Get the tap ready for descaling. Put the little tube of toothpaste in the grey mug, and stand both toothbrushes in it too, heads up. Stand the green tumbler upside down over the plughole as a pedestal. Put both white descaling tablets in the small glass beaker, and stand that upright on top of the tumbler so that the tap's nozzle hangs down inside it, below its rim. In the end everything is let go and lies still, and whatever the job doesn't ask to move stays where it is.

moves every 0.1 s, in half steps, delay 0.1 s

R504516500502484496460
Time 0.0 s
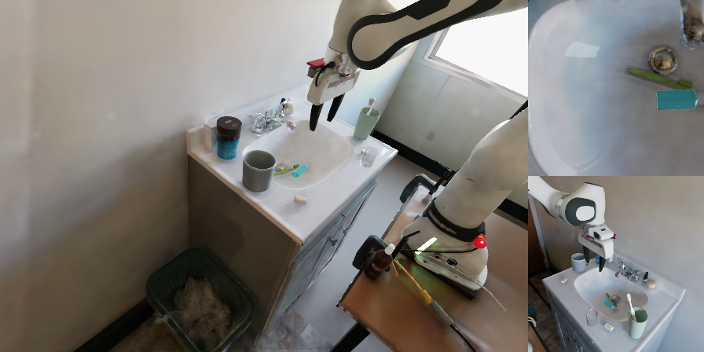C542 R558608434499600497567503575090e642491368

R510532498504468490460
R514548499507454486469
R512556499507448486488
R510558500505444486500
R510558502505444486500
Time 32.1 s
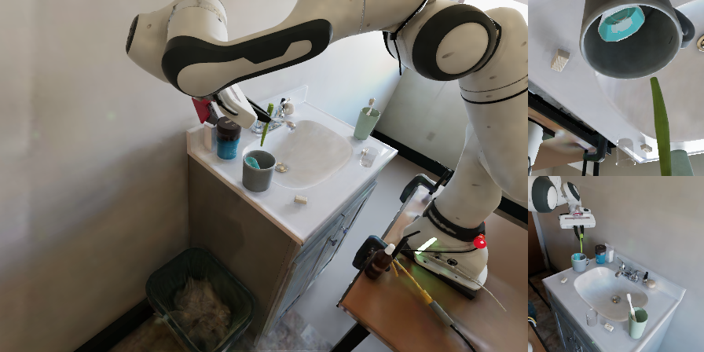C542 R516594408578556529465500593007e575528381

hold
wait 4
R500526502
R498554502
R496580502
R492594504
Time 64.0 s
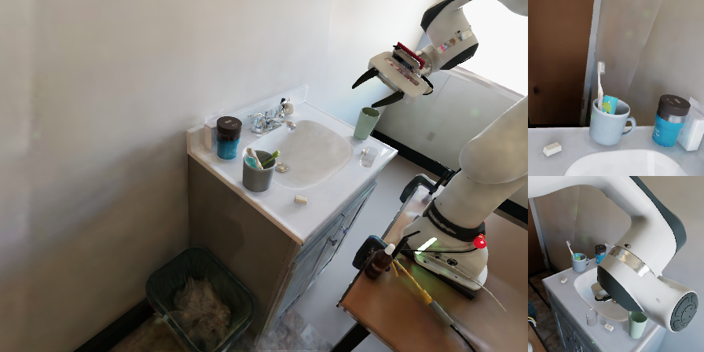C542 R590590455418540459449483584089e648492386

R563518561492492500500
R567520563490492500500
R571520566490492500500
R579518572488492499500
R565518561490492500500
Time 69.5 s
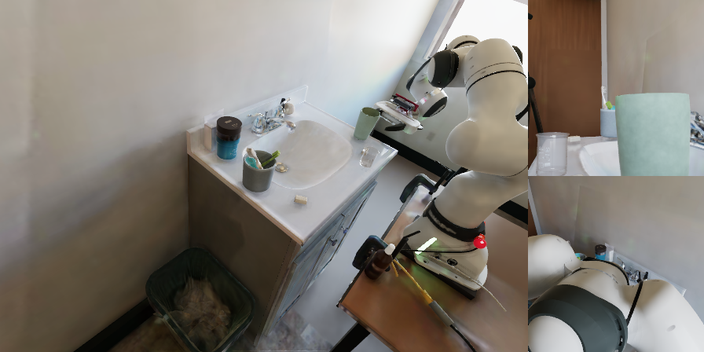C542 R629632492417497444444501583089e655556451

R442516457506502496500
R452514462506502496500
R462510466506502496500
R467510470506502496500
R473508475508502496500
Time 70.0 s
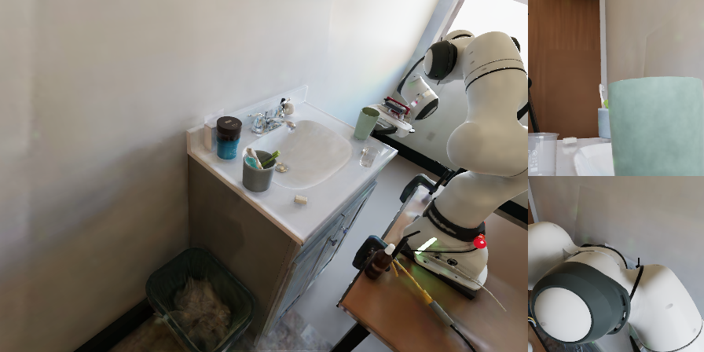C542 R619633487417497444444502583089e650551451

R477508477508502496500
R477508477508500496500
R481510479508500496500
R483510481508500496500
R485510483508500496500
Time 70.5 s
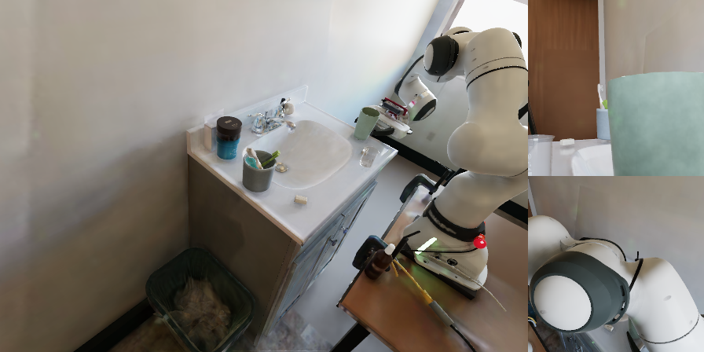C542 R616633485417497445445502583089e648548450

R489510485508500496500
R491510488508500496500
R493510490508500496500
R493510490508500496500
R495506490506500496500
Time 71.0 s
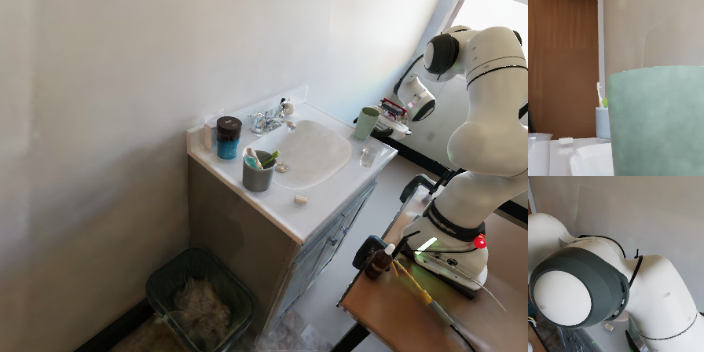C542 R614634484416497445445502583089e647547450

R497502490
R500500492502498498494
R502500496502498500494
R504502498500498500488
R504504500500498500488
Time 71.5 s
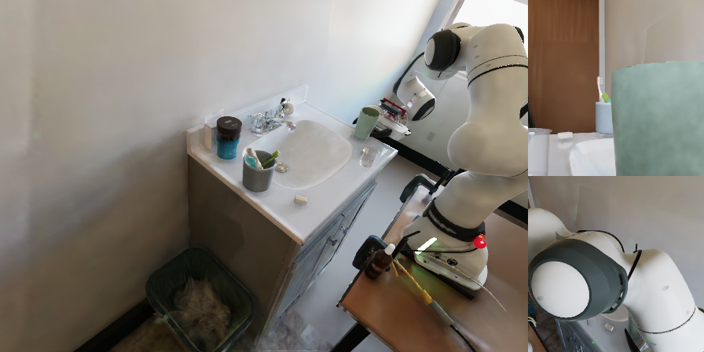C542 R613634482416500445445500584083e646545449

R504504500500498500488
R502504500500500500488
R502502502500500500488
R502502502500500500488
R502502502500500500488
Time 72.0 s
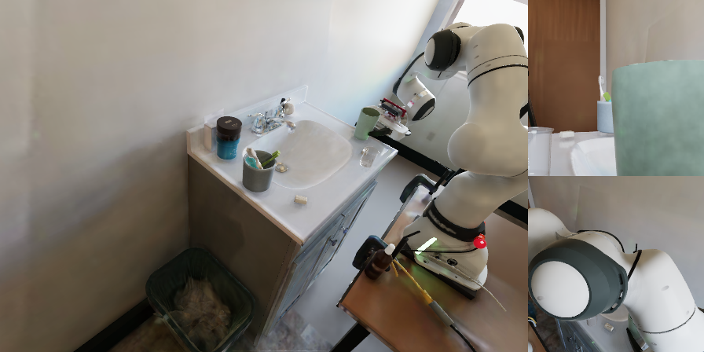C542 R614634482417500445445500583063e646545449

R502502502500500500494
R502502502500500500494
R502502502500500500494
R502502502500500500504
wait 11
R502470502486500491500
R502436502473500483500
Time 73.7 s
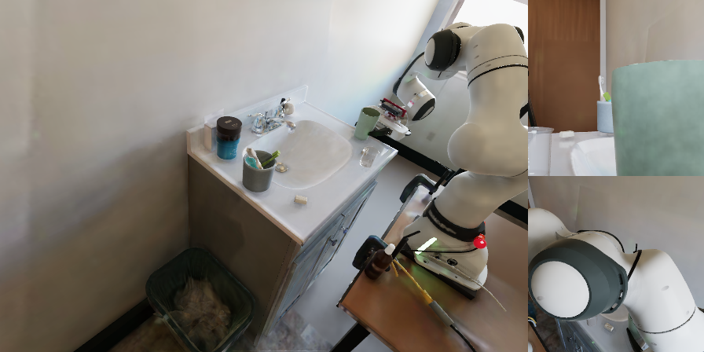C542 R614634482417500445445500583063e646544449

R500404500461500474500
R498376498453500472500
R494392492428500454500
R491420484403500439500
R487450477384500426500
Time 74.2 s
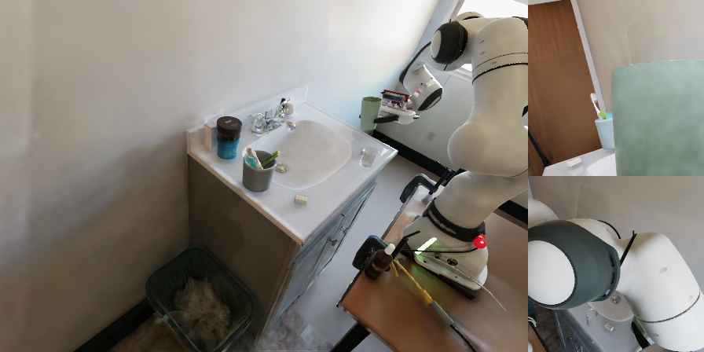C542 R616623485417502445448533579063e646539447

R483468475372502422500
R483476477368502419500
R483476479368502419500
R485476485368504417500
R485476487366504417500
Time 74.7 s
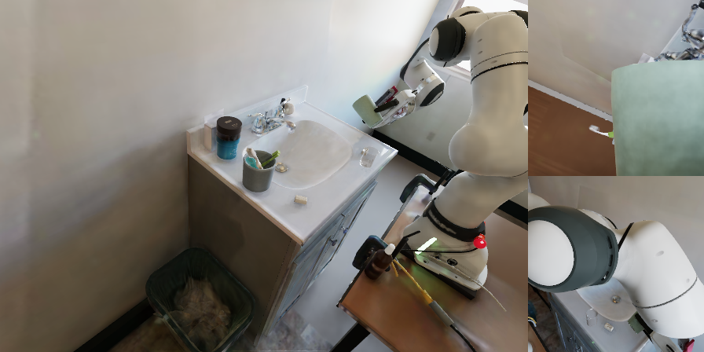C542 R616621484417503444485595528063e643537446

R484478491366506417500
R484478491366506417500
R484480493366506417500
R484480493366506419500
R486482495366504419500
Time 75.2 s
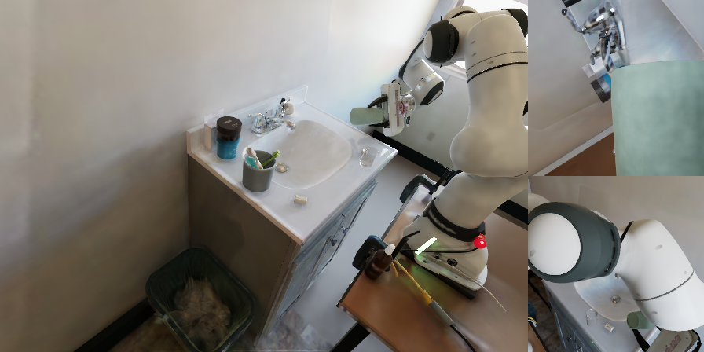C542 R616621483417503444532585458063e640537446

R486482497366504417500
R490504500391504435500
R492524504416502452500
R494526504445502471500
R494520504463500484500
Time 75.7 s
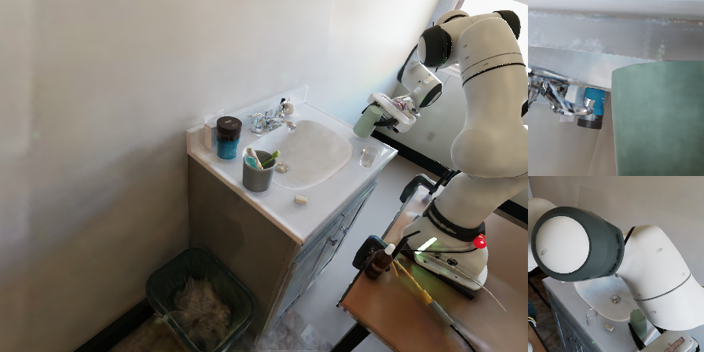C542 R615623482417503444555514418063e637540447

R492506504476500493500
R494502504484500495500
R496502502488500495523
R496502500490500498523
R496500500490500498515
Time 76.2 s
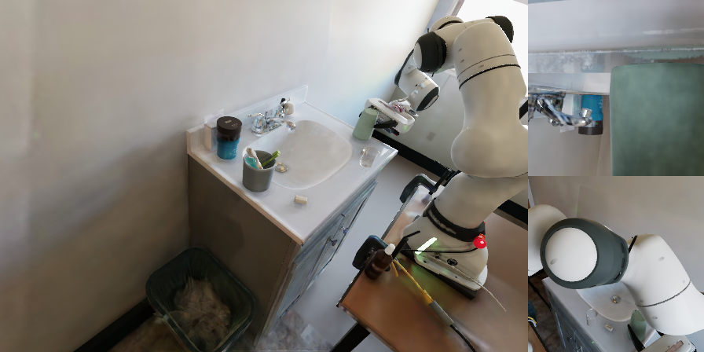C542 R615626483417501444556503417077e637544449

R494494502492502498500
R494490504492502498500
R494486504494502500500
R494486504
R492486502503502488500
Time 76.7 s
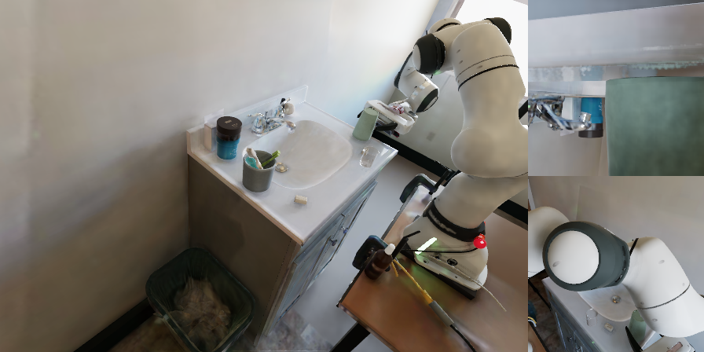C542 R615627483417501444556501417085e636545449

R492490500509502474500
R490492498518504463500
R486490493524508455500
R487486487526510453500
R487484479526510453500
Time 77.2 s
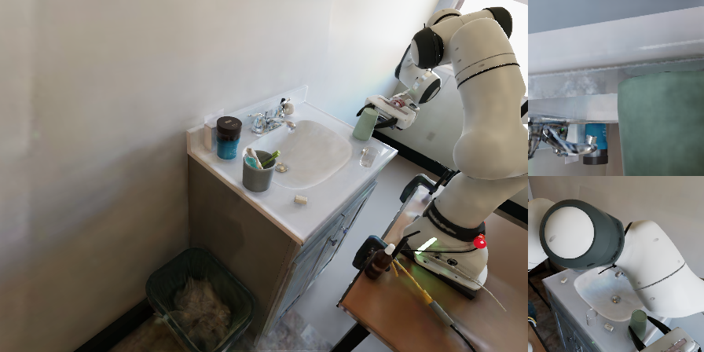C542 R615627486418519446555498416085e631539445

R489486473526512455500
R492490470524512457500
R492492466524512457500
R494492466526512459500
R492492466526512459500
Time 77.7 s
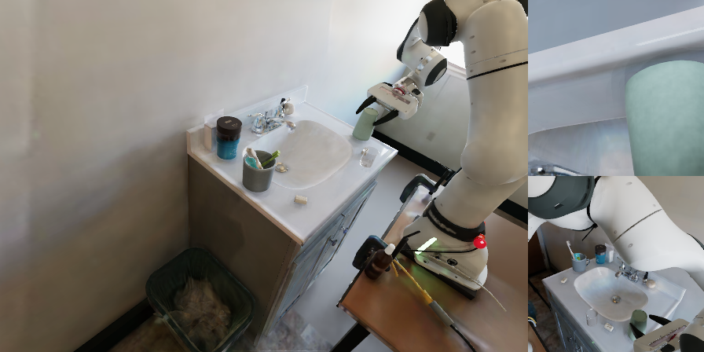C542 R614626487426550456549496413085e623522433

R492490466526512459500
R492490464526512461500
R492490464526512465500
R492490462517508479500
R494490460510506491500
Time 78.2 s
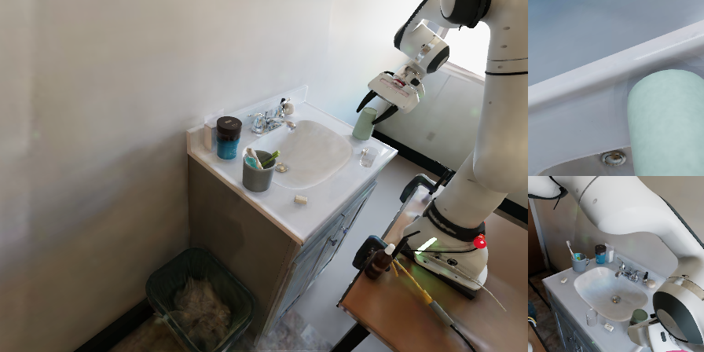C542 R614625487440574471542498409085e620508416

R498496464504502498494
R504500468502500500494
R503504472502498500488
R503504474502498498488
R499502478502498500488
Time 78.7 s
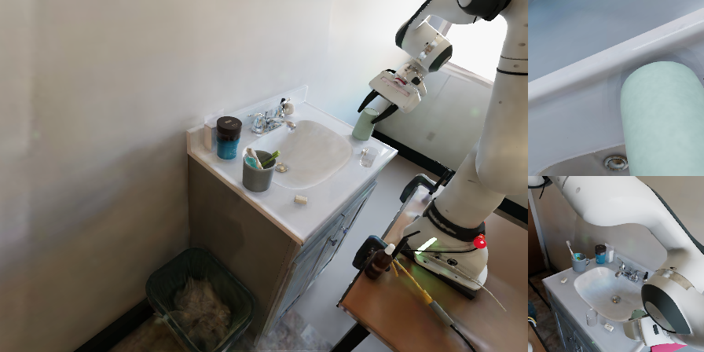C542 R613624485441577474540499408074e623503410

R495498484502498500488
R494496492502498502488
R496498498500500500488
R500500502500500500488
R502502504500500500494
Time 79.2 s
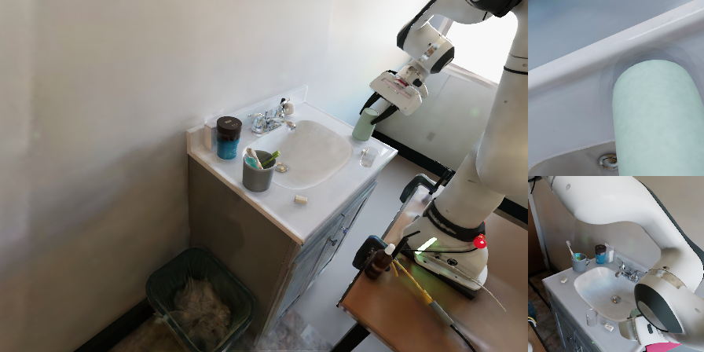C542 R613624482441577474541500409061e626501408

R502502504500500500494
R502462504500500500494
R502422504500500500504
R502424506
R498436508
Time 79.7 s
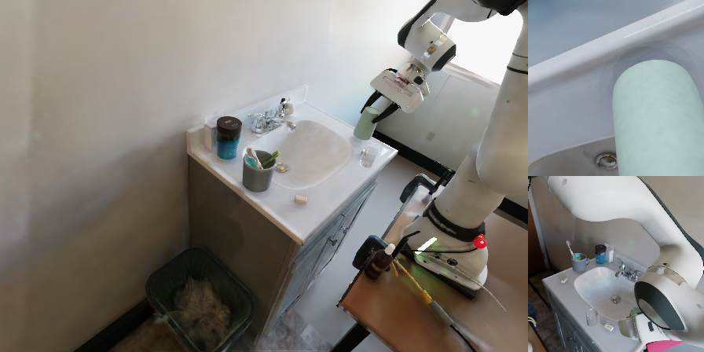C542 R613621482442577473541499409061e628500406

R500462504
R502484500
R500496498
hold
hold
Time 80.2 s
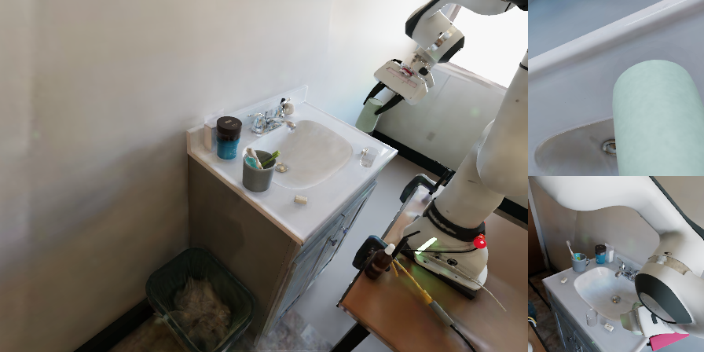C542 R613614483441577475540501409061e633497402

hold
hold
hold
hold
hold
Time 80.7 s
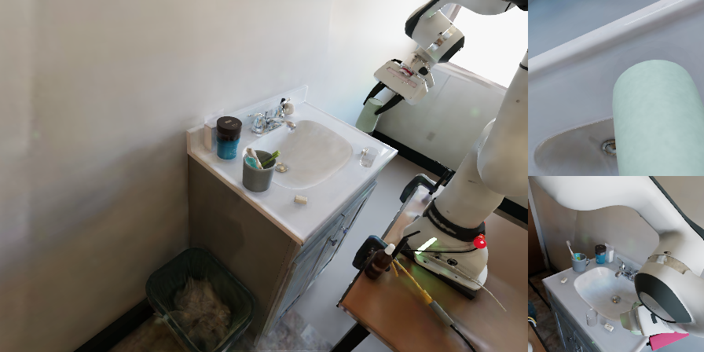C542 R613614483441577475540501408061e633497402

hold
R472502491498504498500
R443504483498510498500
R417504478500514498500
R427500482504512500500
R419496480506516502500
R417494480506518504500
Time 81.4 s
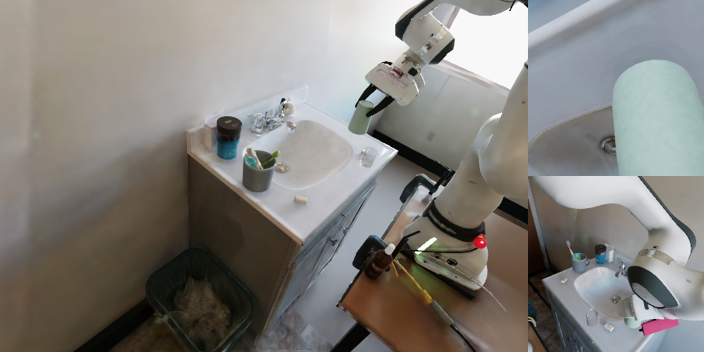C542 R605616480443578474538497407061e633496400

R407494477506522506500
R423492480506518506500
R421502480506518506500
R421510482506520506500
R413518480506522506500
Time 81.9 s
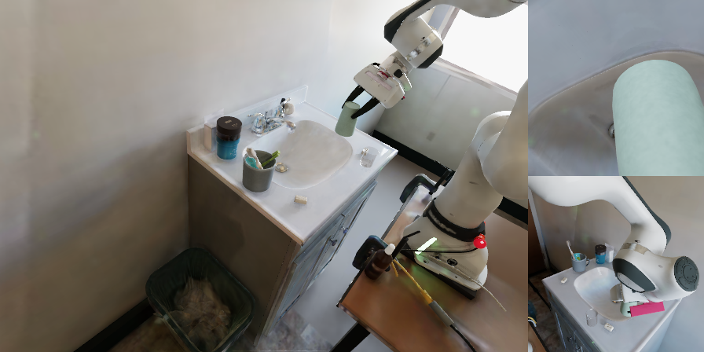C542 R590618475442579480530497405061e637494395

R431516485504516504500
R433528485504516504500
R434538489504516502500
R432552489506518502500
R450550494506514498500
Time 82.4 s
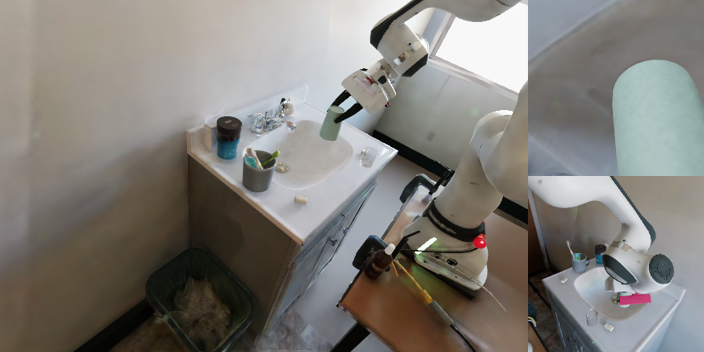C542 R576621471437576485521497402061e634495394

R452560494506512496500
R452566496508510496500
R444574495508512498500
R458564498508508496500
R456568498508508496500
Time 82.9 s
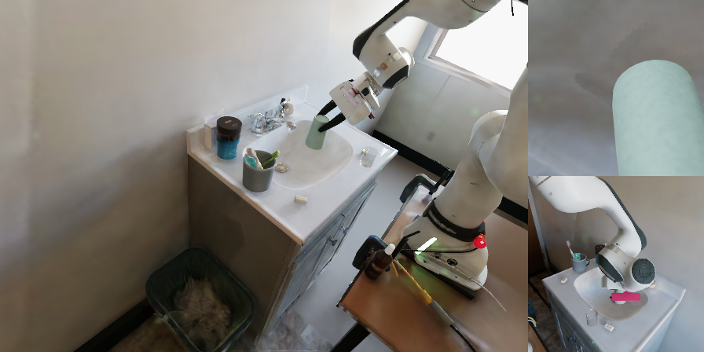C542 R565631467436576489514497401061e623497396

R452568502508510496500
R442572505508512498500
R456562508508510496500
R452562508508508494500
R452556508508506494500
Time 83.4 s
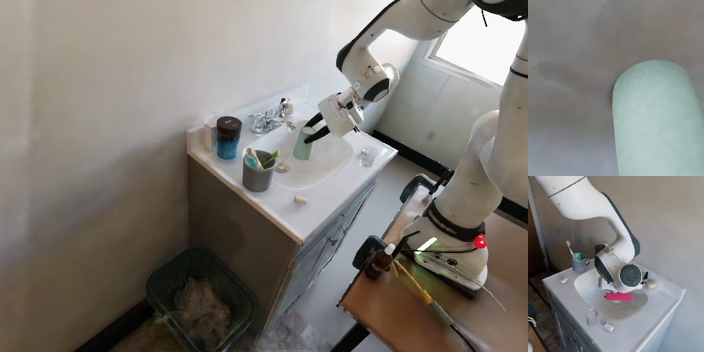C542 R555641463435575492508496400061e612501397

R450552508510506497500
R462544508510504497500
R468538508510504497500
R473532511508504494500
R475526513508504496500
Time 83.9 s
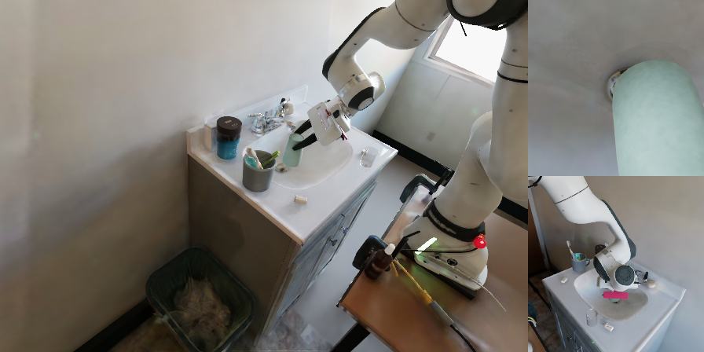C542 R546647461435575493506496400061e603506398

R477522513508502496500
R481522511508502496500
R483520511508502496500
R485520511508504496500
R485520511508504496500
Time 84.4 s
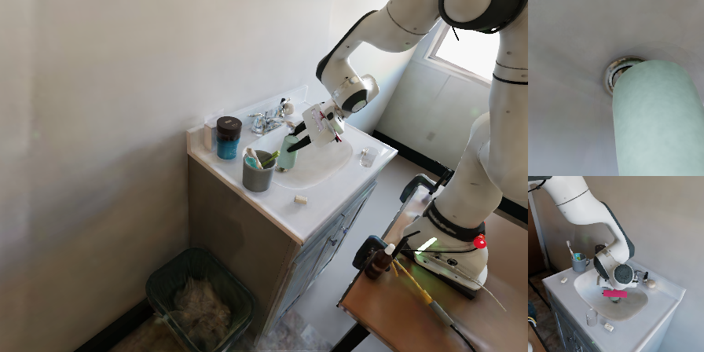C542 R542649460434575493506496400061e600508398

R489520511508504494500
R493518512508502494500
R497516514508502494500
R499512514506504496500
R501512514506504496500
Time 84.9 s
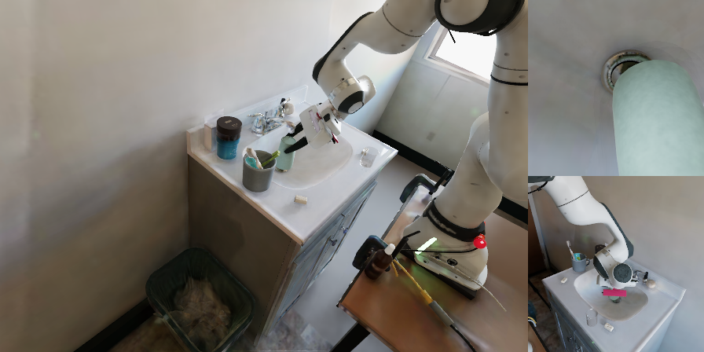C542 R540650460435576493507497400061e599509398

R503512514506504496500
R503512514506504496500
R501510512506502498500
R502506508
R502504506
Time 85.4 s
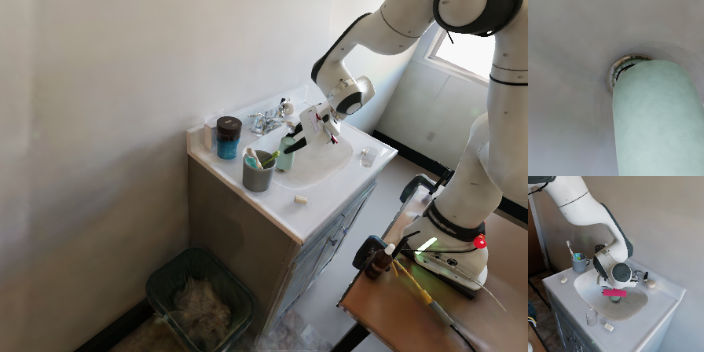C542 R540652461436577496505499400061e598509398

R502500506
R502498504
hold
hold
hold
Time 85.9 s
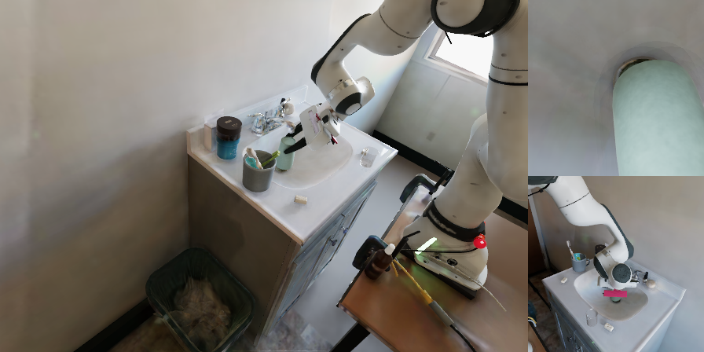C542 R541652462436577497505500400061e598510398

R498498496
R498498496
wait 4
R502502498
R504508498500500504500
R504512498
R506518498
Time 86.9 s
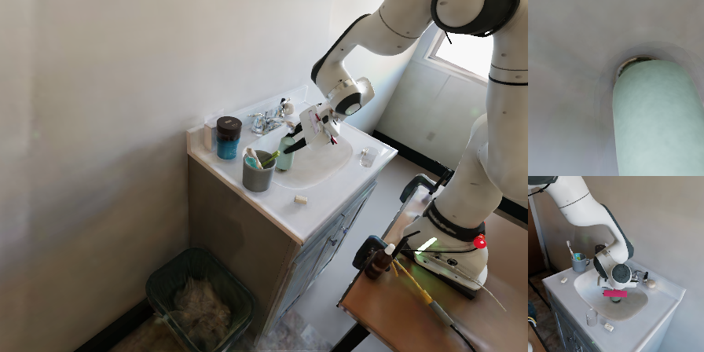C542 R540652462435576497505501400061e598510398

R506522494
R504522494
R500520494
R500518496
R498514498
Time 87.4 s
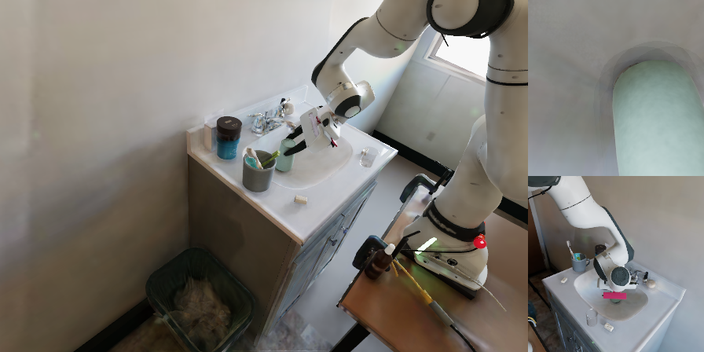C542 R541655462435576498504501400061e597511399

R498512500
R498510500
R496510500
R496510502
R496510502
